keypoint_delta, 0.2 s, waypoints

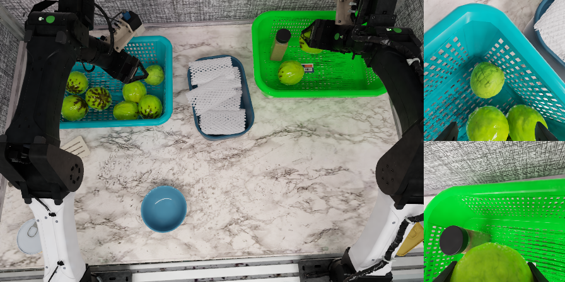R 278 612 474, -31 71 63, 94 32 10, 64. L -199 623 383, 44 87 23, 73 -19 -66, 72. Camera 750, 0 96 28, 100 0 0

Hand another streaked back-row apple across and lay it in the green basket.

R507501504549523500474495488 L500505501484511504491499502
